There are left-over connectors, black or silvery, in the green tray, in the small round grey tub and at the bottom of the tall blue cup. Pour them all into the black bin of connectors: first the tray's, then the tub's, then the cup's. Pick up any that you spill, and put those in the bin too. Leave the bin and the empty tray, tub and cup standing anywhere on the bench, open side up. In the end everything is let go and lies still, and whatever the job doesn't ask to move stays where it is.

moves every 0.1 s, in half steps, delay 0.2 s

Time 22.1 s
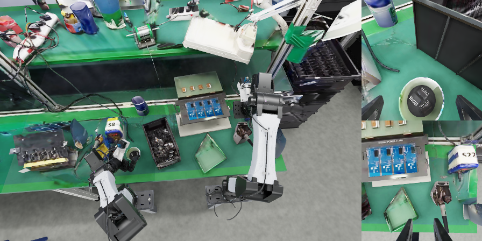C562 R558672353494590543599502511029 L434729328538560570587501451095

L500506502
L501512504500498502500
L499524514503498505500
L494532523506496508500
L491540529506496508500
L486542532508494508500
L487536526504494507500
L489528520502494507500
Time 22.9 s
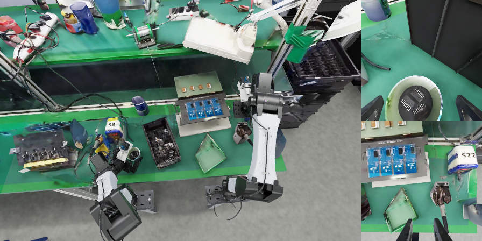C562 R558672353494590543599501511029 L437737328541560569587499450095

L487510519504494507500
L483500518506494508500
L484496515504494507500
L487498511502496507500
L490500508500496506500
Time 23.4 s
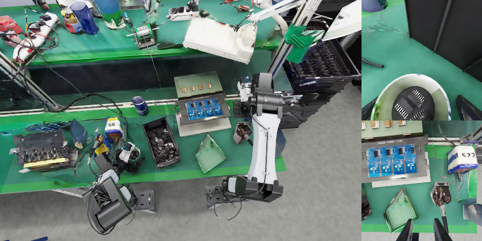C562 R558672353494590543599501511029 L437742329540560569587499451095

L490500508499496504500
L490500506
L493500504
L495498503
L497498503
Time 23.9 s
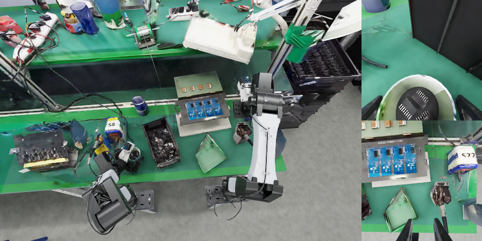C562 R558672353494590543599501511029 L437742330539560570588500452095

L497496503
L499496504
L499496504
L499496504
L499496504
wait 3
